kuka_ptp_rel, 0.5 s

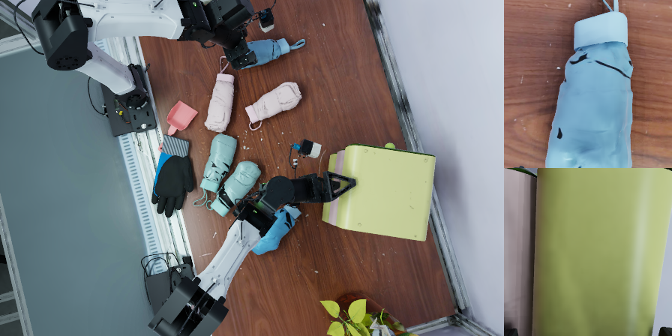R joints 38 109 61 37 44 -84, 471 -87 193, 98 -11 -14, 15 1 99, 78. L joints 6 86 53 -29 0 1, 351 340 93, 48 4 -87, 8 -100 0, 82. Camera 269 -38 915, 1 6 -100, 97 -25 -1

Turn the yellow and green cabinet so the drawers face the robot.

R: PTP_REL {A1 2.48, A2 5.80, A3 9.86, A4 -8.49, A5 14.28, A6 5.12}
R: GRIP(77.7)
L: GRIP(82.0)
